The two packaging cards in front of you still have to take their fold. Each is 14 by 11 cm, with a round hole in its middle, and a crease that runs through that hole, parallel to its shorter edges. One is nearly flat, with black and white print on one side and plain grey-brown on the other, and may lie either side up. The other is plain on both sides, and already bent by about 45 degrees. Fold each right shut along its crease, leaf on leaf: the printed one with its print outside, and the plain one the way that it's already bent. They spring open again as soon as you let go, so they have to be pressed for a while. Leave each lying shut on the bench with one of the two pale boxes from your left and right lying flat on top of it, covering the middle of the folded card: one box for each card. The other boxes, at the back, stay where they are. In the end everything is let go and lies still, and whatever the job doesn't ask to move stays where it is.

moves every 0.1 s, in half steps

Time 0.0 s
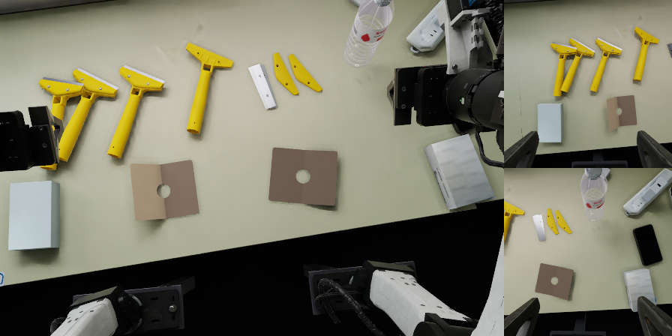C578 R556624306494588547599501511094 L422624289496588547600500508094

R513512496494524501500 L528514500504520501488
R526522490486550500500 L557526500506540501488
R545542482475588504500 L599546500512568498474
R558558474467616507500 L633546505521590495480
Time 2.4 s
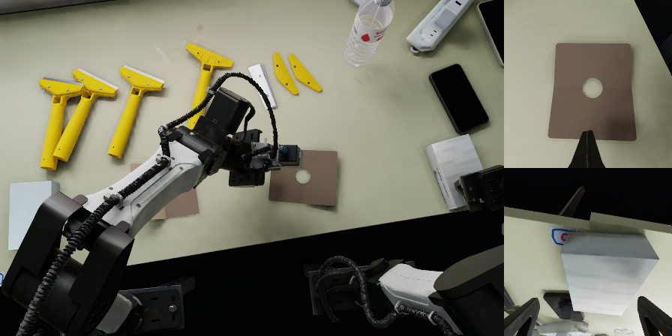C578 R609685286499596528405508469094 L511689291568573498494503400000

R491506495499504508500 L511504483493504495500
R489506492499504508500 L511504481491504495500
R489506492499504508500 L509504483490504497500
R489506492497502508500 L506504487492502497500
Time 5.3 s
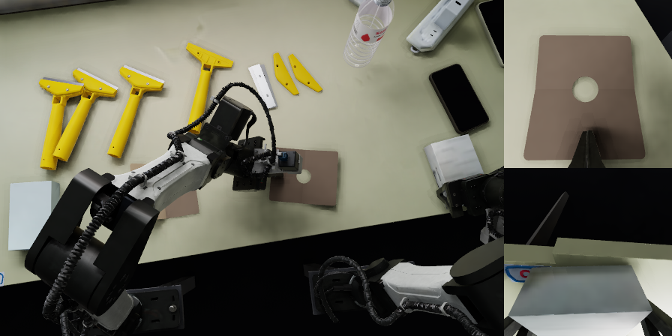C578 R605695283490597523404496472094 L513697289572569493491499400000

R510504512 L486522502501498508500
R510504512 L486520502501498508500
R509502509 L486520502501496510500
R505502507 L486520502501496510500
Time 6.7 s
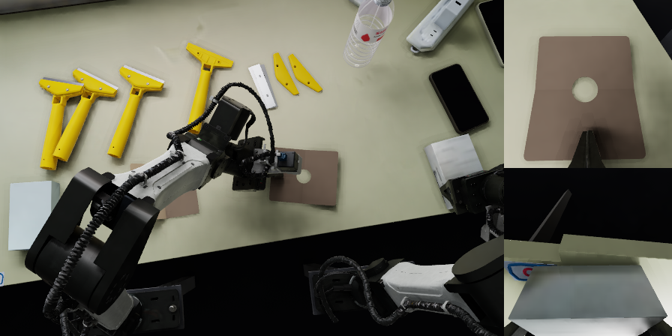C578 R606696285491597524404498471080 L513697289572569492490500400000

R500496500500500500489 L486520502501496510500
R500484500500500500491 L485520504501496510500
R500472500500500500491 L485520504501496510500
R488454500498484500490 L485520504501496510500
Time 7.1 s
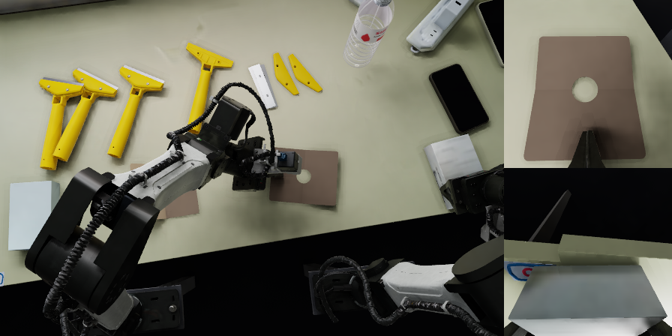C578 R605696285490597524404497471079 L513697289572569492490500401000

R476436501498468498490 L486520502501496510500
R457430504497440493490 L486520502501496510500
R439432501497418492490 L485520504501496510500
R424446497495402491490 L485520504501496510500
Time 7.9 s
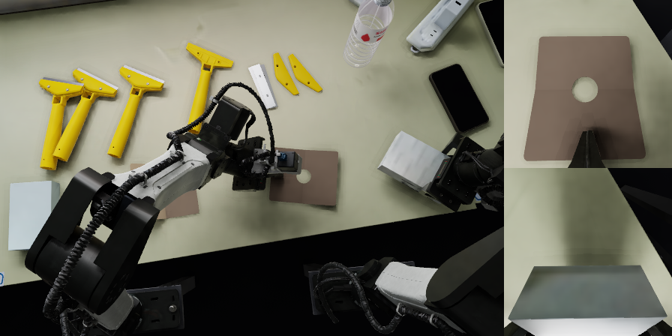C578 R584686288482598509454499411079 L513697289572568492490500401000

R400502479495404489490 L486520502501496510500
R412520477495430491490 L486520502501496510500
R430528482497456493490 L486520502501496510500
R467526489501480494490 L485520504501496510500
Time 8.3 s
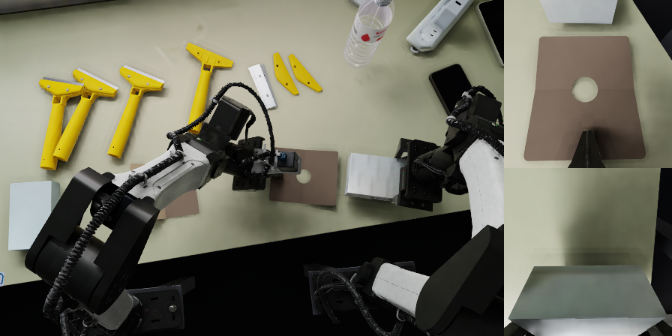C578 R569691285482598497488495401079 L513697289572568492490500401000

R494518501505492493490 L486520502501496510500
R509508509509496491490 L486520502501496510500
R509508507507498493490 L485520504501496510500
R508504503505498495490 L486520502501496510500
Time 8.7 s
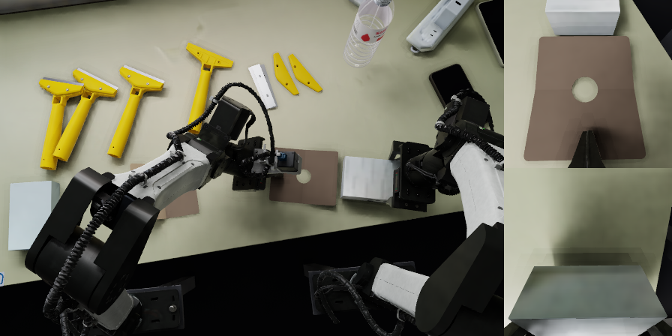C578 R568693285483599499490497401079 L513697289572568492490500401000

R506502503505498495490 L486520502501496510500
R506500501 L486520502501496510500
R504498499 L486520502501496510500
R504498499 L486520502501496510500
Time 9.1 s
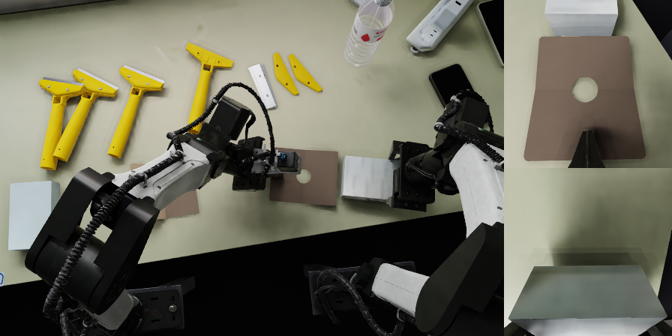C578 R568694286484599499490498401079 L513697289572568492490500401000

R504496499 L486520502501496510500
R504496501 L486520502501496510500
R504496501 L486520502501496510500
R502496500 L485520504501496510500
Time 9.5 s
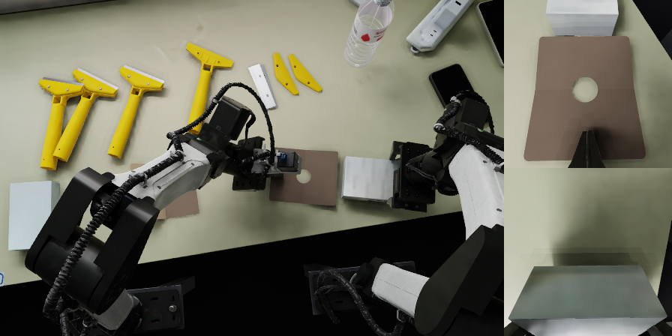C578 R569693286485599500490498401079 L513697289573568492490500401000

L486520502501496510500
L485520504501496510500
L486520502501496510500
L486520502501496510500
L486520502501496510500
R486504500 L486520502501496510500
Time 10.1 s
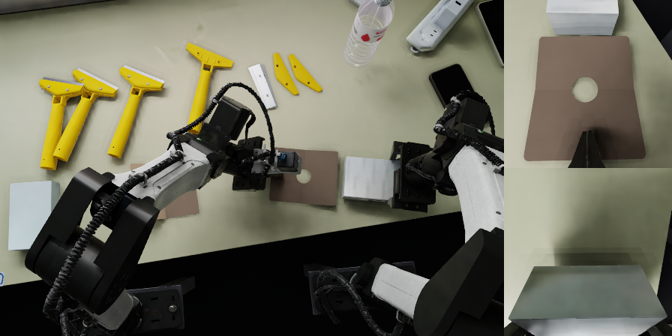C578 R569693286486599500490499400079 L513697289573568492490500401000

R474506498 L485520504501496510500
R468508499 L485520504501496510500
R468506499 L486520502501496510500
R480504501498508502490 L486520502501496510500
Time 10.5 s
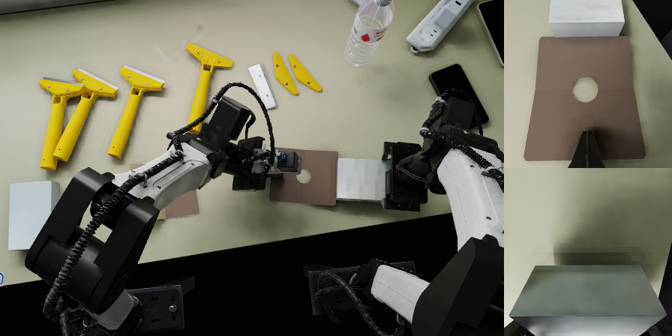C578 R565693286488599500494500400079 L513697289573568492490500401000

R486506500497508504490 L486520502501496510500
R488506498497508506490 L486520502499496510500
R488506500499508508490 L486520502501496510500
R488506500499506506490 L486520502501496510500
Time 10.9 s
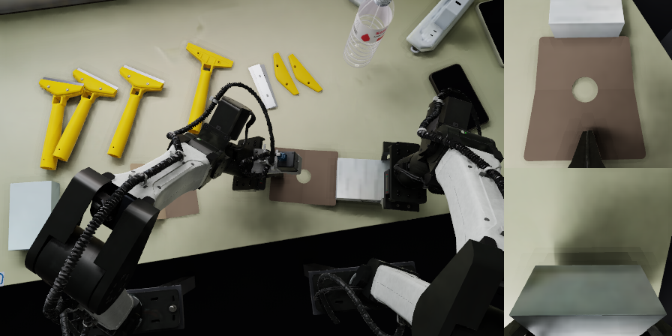C578 R565693286489599500493499400079 L513697289573568492490500401000

R488506500499506506490 L486520502501496510500
R488506500499506506490 L486520502501496510500
R488506500499504506490 L486520502499496510500
R488504502499504506490 L486520502499496510500
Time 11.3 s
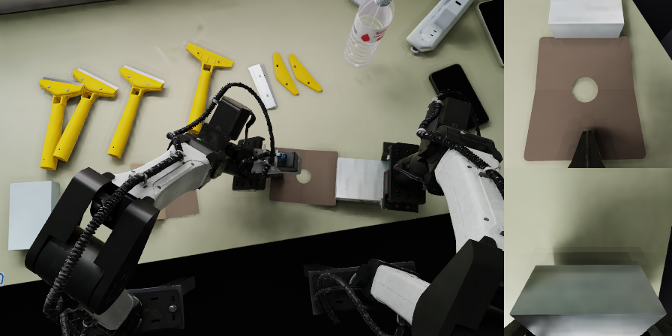C578 R565694285488599500492499400079 L513697289573568492490500401000

R490504503499502506490 L486520502501496510500
R490504503499502506490 L486520502501496510500
R490504503499502506490 L486520502501496510500
R490504503499502506490 L486520502499496510500
R490504503499502506490 L486520502499496510500
R490504503499502506490 L486520502501496510500
R490504503499502506490 L486520502501496510500
R490504503499502506490 L486520502499496510500
R490504503499502506490 L486520502499496510500
R490504503499502506490 L486520502501496510500
R490500503500502512490 L486520502499496510500
R488498502502502516490 L486520502499496510500
R486494502501502524490 L485520504501496510500
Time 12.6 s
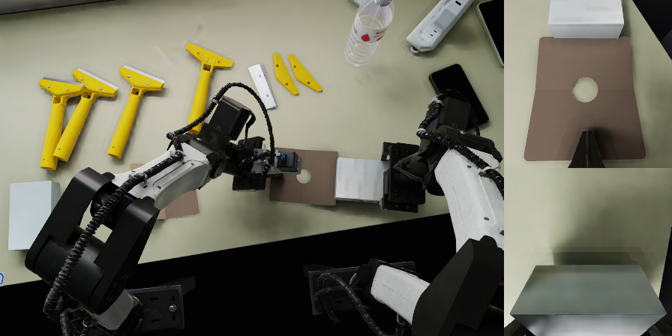C578 R565694285487599500491499400079 L513697289573568492490500401000

R483488504501502533490 L486520502501496510500
R475478504503500533490 L486520502499496510500
R469466508506498531490 L486520502499496510500
R458456508504496525490 L486520502501496510500
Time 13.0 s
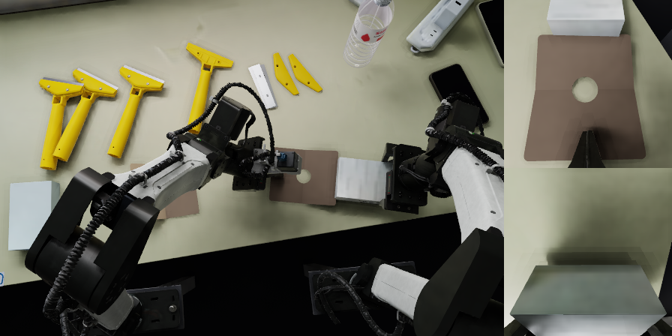C578 R565694285481598500490498401079 L513697289573568492490500401000

R450450509505496523490 L486520502501496510500
R440446507503498519490 L486520502499496510500
R432442508504500515490 L486520502501496510500
R420442507501502508490 L486520502501496510500
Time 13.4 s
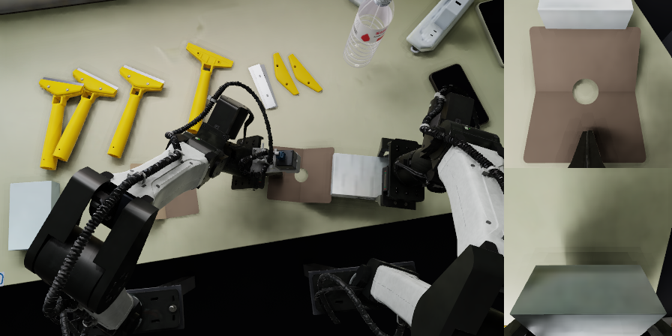C578 R559689287480598501492500400079 L513697290573568493491500400000

R413446503499502504490 L486522500501498510500
R423454499496504499490 L486520500501498510500
R441456502499510494490 L486520500499498510500
R447462506501510494490 L488520500499496510500
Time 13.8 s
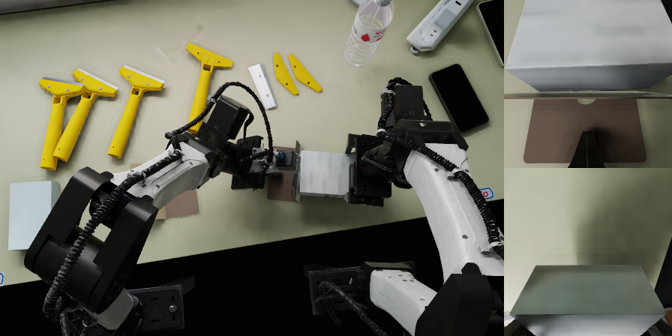C578 R545686287477597499494498400079 L513697290573568493490500400000

R448468509501508494490 L488520500499496510500
R462470513503508494490 L488520500499496510500
R471472518505508495490 L486520500499496510500
R487476520507506495490 L488520500499496510500
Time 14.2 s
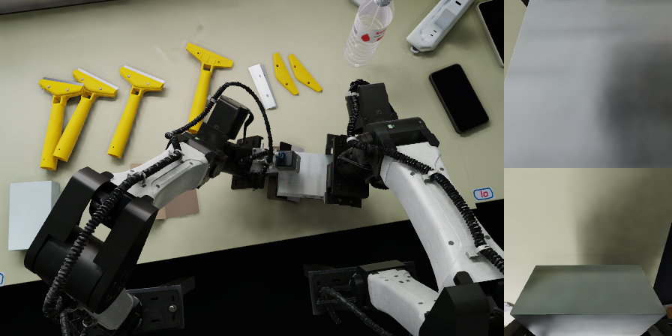C578 R535685286477597497492495400079 L513697290573568493490500400000

R497478520507504495490 L488520500499496510500
R495478523509502491490 L481504503499496510500
R492476525510498487490 L477488505499496510500
R484476528511496481490 L453470505499496510500
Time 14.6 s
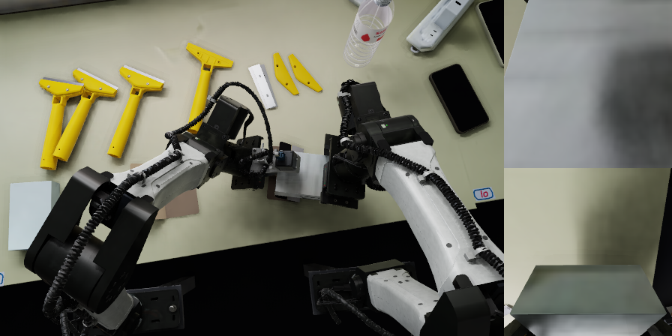C578 R534684285482598496489494401079 L512697290573568493490500400000

R476478527509496477490 L428452510499496510500
R467490534507488477490 L406428509499496510500
R474498539508484473490 L402402508
R484516538509486479490 L422378507504504501540
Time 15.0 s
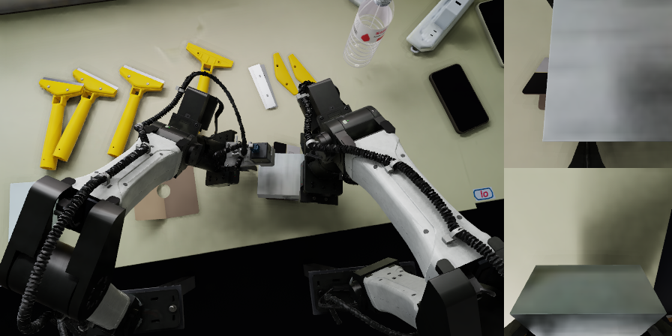C578 R525685286488599493497493400079 L498693292569572494495497400008

R489526535512486486490 L441364506507506497540
R497536532514496500490 L466382495505508495540
R504546527513504510490 L480402485501506494540
R510548518510510516490 L493428481499506494540
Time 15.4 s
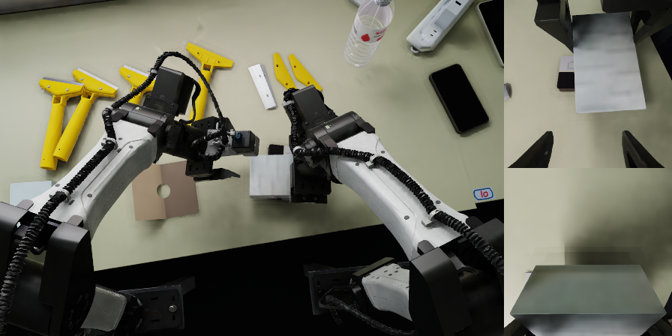C578 R522692287485599495500495400079 L492683293567574494493499400074

R511540520507514519490 L500438488499504494528
R511520524508510513490 L501442494503502492512
R511512524509504505490 L504442501505500491500
R513508524510502497490 L504442503505500491500
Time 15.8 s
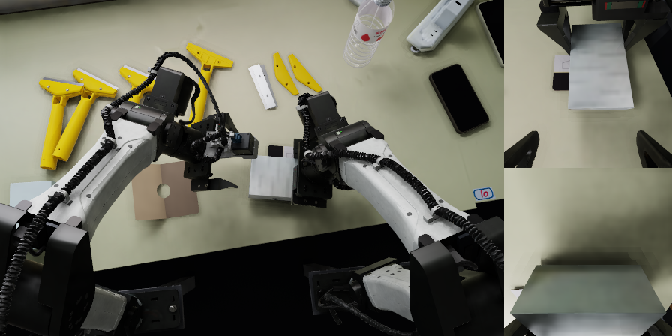C578 R521695286476597494494493400079 L491682292567574492492497400093

R517506525511500495490 L504442503505500491500
R516506527511500494490 L504448503505500491500
R517506525511500494490 L504464501503500492500
R517506525511500494490 L503486496
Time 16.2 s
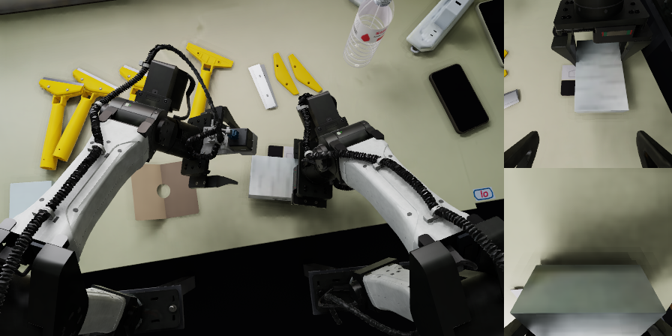C578 R521695286475597494494493400079 L492675292569572495492500400093

R518506527511500494490
R519506525511500494490
R517506525511500494490
R517506525511500494490
R517506525511500494490 L500504502
R517506525511500494490
R517506525511500494490
R519506525511500494490
R518506527511500494490
R517506525511500494490
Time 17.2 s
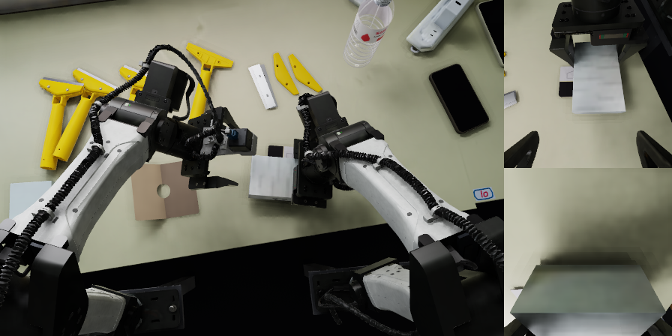C578 R521695286475597494494493400079 L492675292570571494492499400093

R508502513507500497516 L490486501501494504500
R500498500500500500516 L478470499501486508500
R502494500500500500511 L446460494501466518500
R506490499 L419456486500448530500
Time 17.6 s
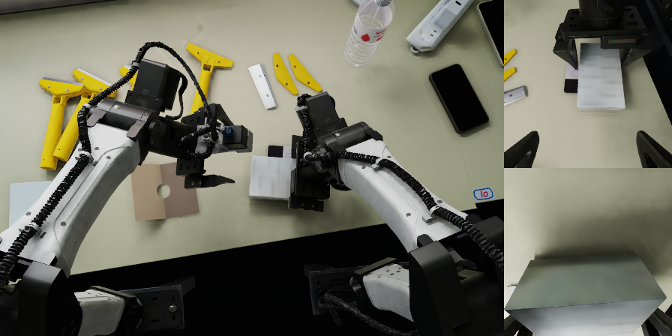C578 R520695286473596495493493400093 L488670293569573502499503400093

R514478502 L396474479494436540500
R516466502501498492500 L383502469483428544500
R518442503503498492500 L375524468473424547500
R515420506505498493500 L374532465471420546500
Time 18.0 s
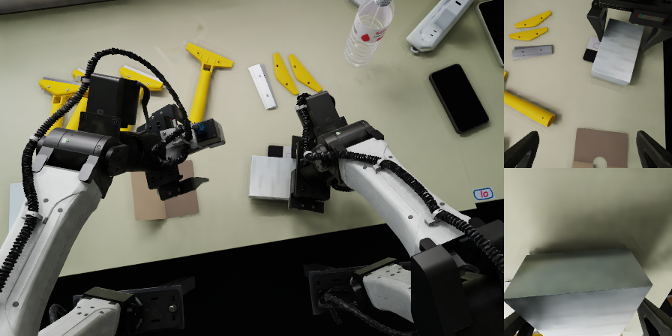C578 R519692285472596494493492401093 L473664291553582520530504405093

R507400507505486491500 L372532465469422546500
R502394500504474484500 L372532463469422544500
R491408493504436472491 L370532463468422542500
R488424486508402461491 L370532461466424540500
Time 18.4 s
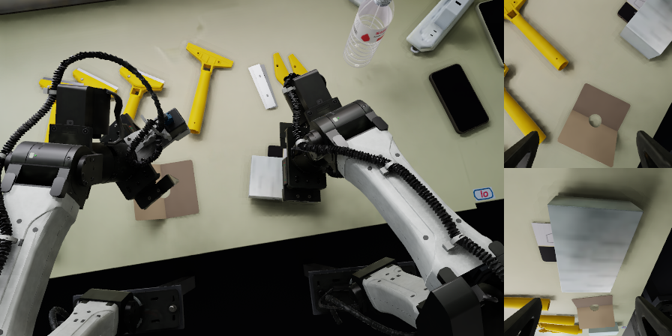C578 R512676287474596494509497400087 L456666288530592524562501422093

R488450484513380449482 L371530459464426537500
R498468488520370446482 L373526459465428535500
R505476495528366447482 L374522462465432533500
R503476508537364453483 L378522466463434531500
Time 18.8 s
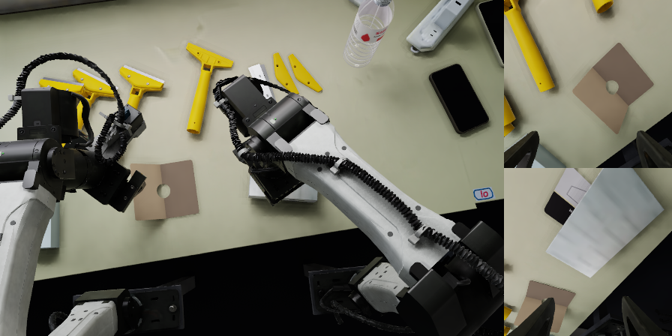C578 R503672283494600494565500424061 L438669284511598516585499448093

R497480518545362458482 L379522468462436527500
R492482527550360465483 L382522465462438525500
R483482536554360476482 L382522463463442521500
R474484543559360484484 L384522461463446519500
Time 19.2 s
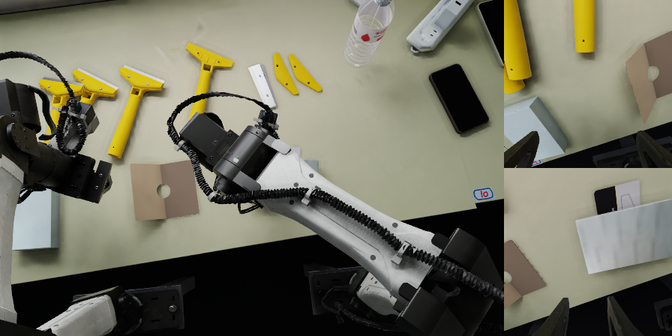C578 R497673280502599510598500482034 L421673281502600502597498477093

R466482541563360497482 L387524459463450517500
R453476546566360508485 L391526458461454515500
R440476548564360519484 L393530458464460513500
R428476548561360527489 L395532458466466509500
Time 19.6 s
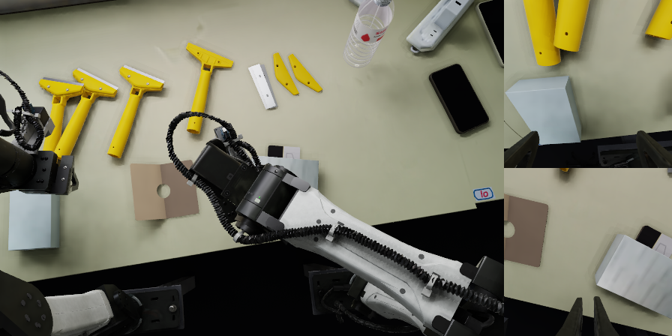C578 R492676278483595524588504547008 L404677278501599489600499502093

R417480543555358536490 L405536458473476508500
R409482539550356544495 L415536459478486509500
R402486536545356551500 L436538466483496508500
R393490529540354556500 L448540480486504510500
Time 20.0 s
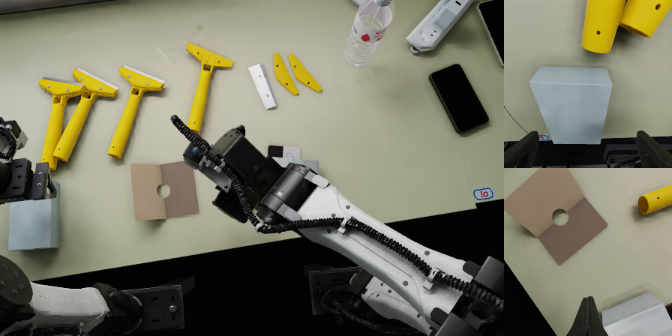C578 R482679279451586512540510591000 L393683273504598483599498513093

R388522520533372551500 L463530491490506511500
R389544512528390546500 L475520492490506511500
R406536519528426541500 L481512489491506509500
R424524533531456537500 L484512486489504508500
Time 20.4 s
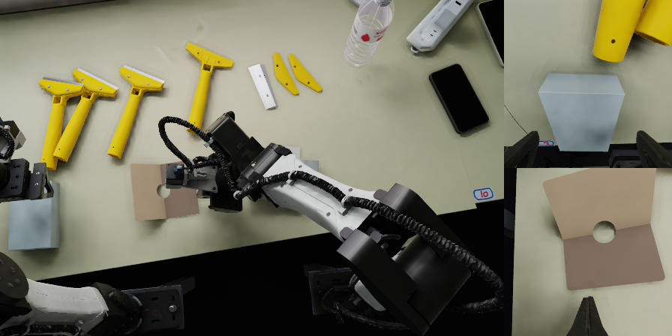C578 R472692276440579484495516599000 L391684274503599483599499512093

R448496541530476531500 L486512486489504506500
R464484539527486522500 L486512484489502506500
R477482533522490515500 L488510486491502507500
R484484530521494511500 L492508489493502505500
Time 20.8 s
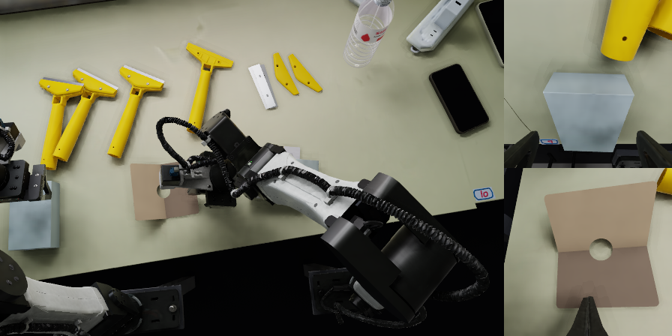C578 R467693278434573484487510599000 L389685273500598481599502510093

R486488528519494509500 L497506492495502503500
R488488527517494509500 L501506492
R492490525515496506500 L505506493
R495492521512498504500 L505504497
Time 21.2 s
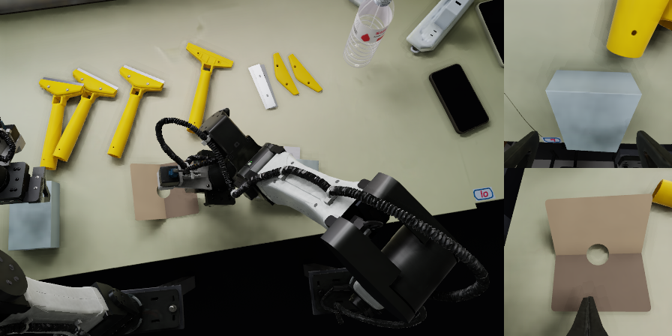C578 R466692279432572485483504598000 L389686272498598479599504510093

R495494518508500501500 L504502499
R496496514
R498498512
R501502508
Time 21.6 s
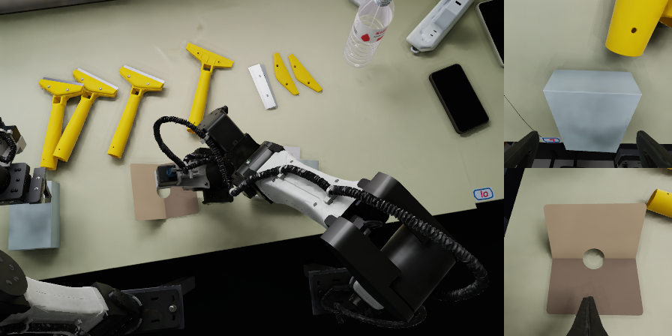C578 R465691280431571486482501598000 L389686272498598479599504510093

R503504507
R503502505
R501500504
hold
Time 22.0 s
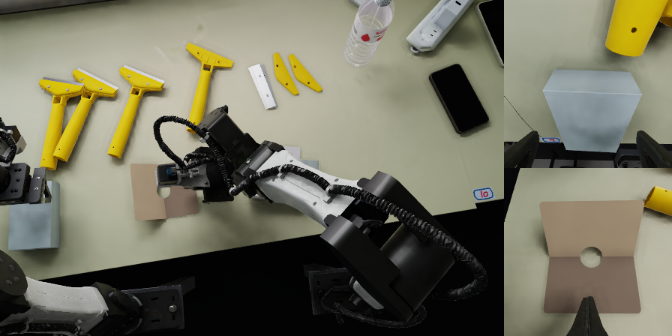C578 R465691281432572488483501599000 L389686272498598479599504510093

hold
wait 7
R500508502 L502506502496496497500
R497514506 L504514503493494493500
R497524506 L506524499489494490500
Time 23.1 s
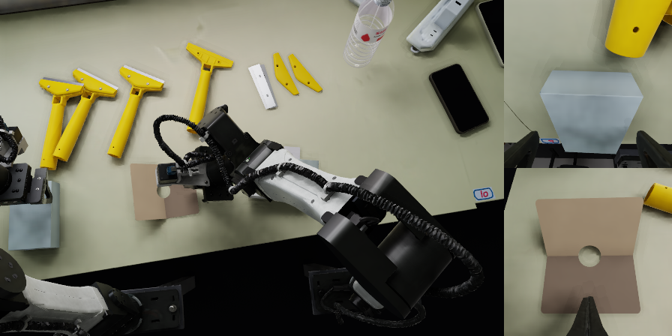C578 R466693281433573487483502599000 L389688272500597477600502510093

R495526505 L507528497487494490500
R495518503 L506524499489496490500
R495512503503498505500 L504520499491496493500
R498510502503498505500 L499520504498496498500
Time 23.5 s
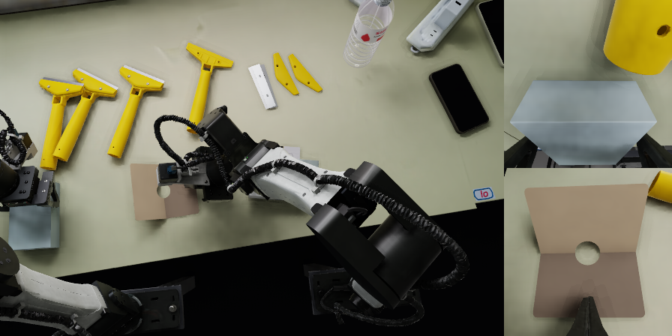C578 R465696282433573487484502599000 L390693270505596471599498510093

R500516500 L495522509506496503500
R504522499 L494520511505496505500
R510528497 L499518508504496503500
R511524494 L499510506
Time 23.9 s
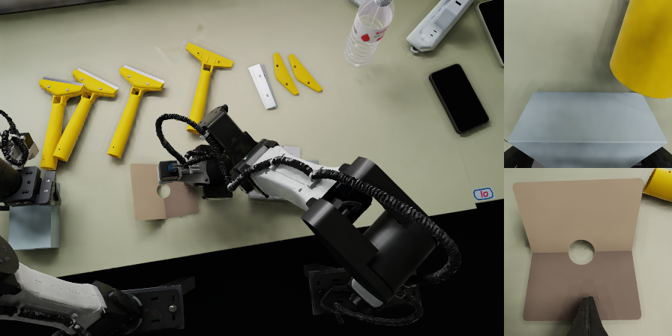C578 R465697283432572488484501599000 L389695271503596473599500510093

R510518489 L499508504
R512518490 L504506501
R512518488 L504506501
R512518488 L504504501
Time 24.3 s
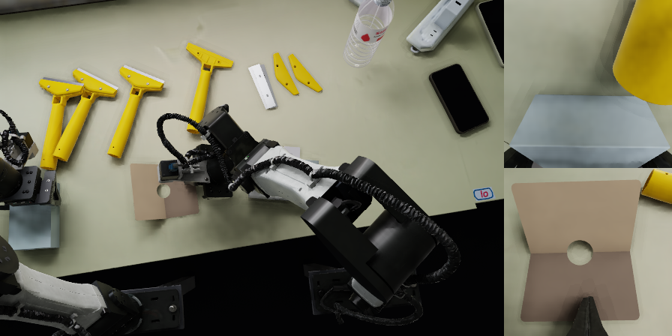C578 R465697284431572489484501599000 L389695272503596474599500511093

R512518488 L504504501
R512518488 L502504500
R512518488
R512518488497498495500
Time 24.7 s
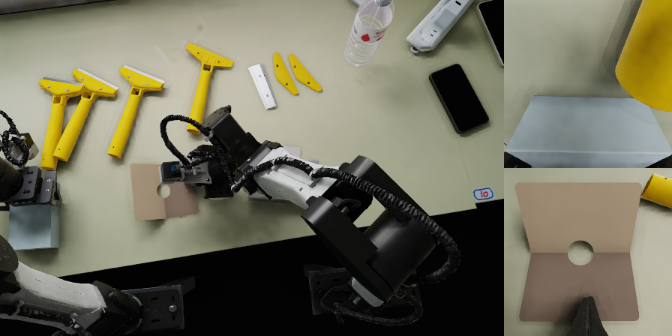C578 R465697284429570489483499599000 L389696271503596473599500512093

R512518488495500493500
R510516487495500493500
R510516489495500493500
R512516490495500493500
R512518490493500491504 L500498500500500500494
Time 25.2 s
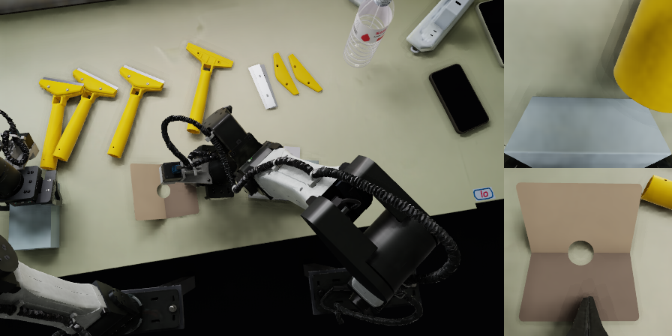C578 R465697284429569489483498598000 L390696272504596473599500512093

R510520489495500493500 L500498500500500500494
R509518491495500493500 L500498500500500500488
R509518491495502493500 L500498500500500500488
R509518491495502493500 L500498500500500500488
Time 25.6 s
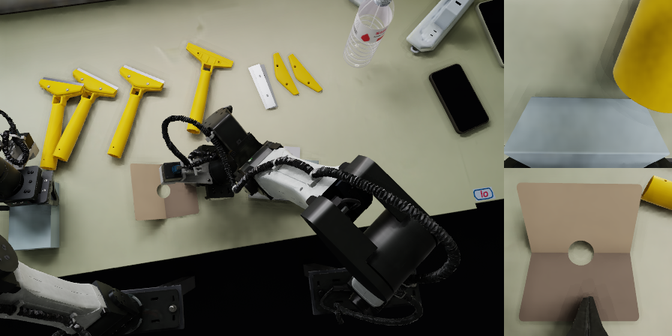C578 R465697284429569489482498598000 L390696272504596473599499512079

R509518491495502493500 L500498500500500500490
R509518491495502491500 L500486500500500500493
R509520493495502491500 L500474500500500500495
R511518494495502491500 L506458501500482500495
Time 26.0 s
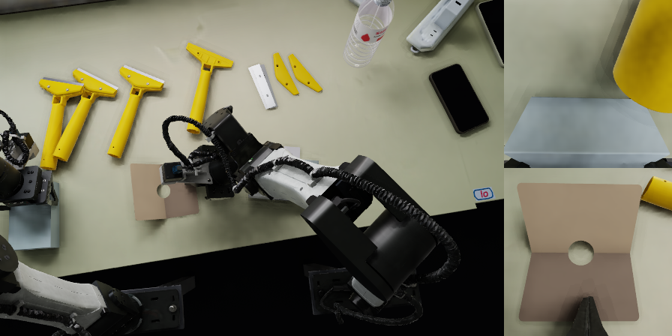C578 R465697284429569489482498598000 L390696272504596473599499513075

R511518494495502491500 L512442500500464500495
R511518494495502491500 L522440499500436500505
R511518494495502491500 L535442495498412500500
R511520494495502491500 L542448490498396500500
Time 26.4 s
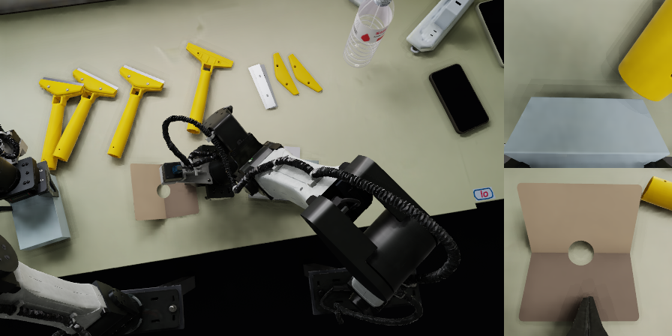C578 R465697284429569489482498598000 L393693273512596475591499541075

R511520494495502491500 L544450490500388502500
R509518493495502491500 L544454492500384502500
R511518494495502491500 L550462491500382500500
R511518494495502491500 L558472488498380498500
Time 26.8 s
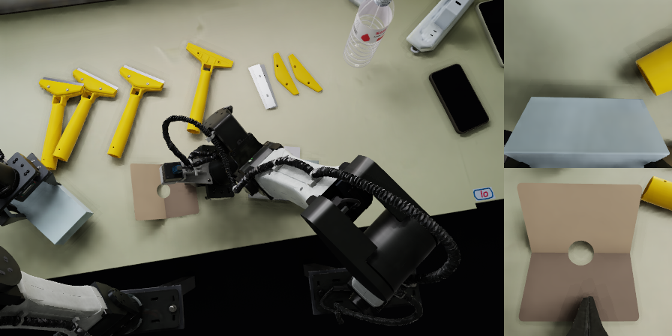C578 R465697284428569489482498598000 L398689273521596485557500582075

R511520494495502491500 L558480490498380498500
R509518493495502491500 L553484500502384500500
R511518494495502491500 L547488509504388503500
R511520494495502491500 L548496515506410503500
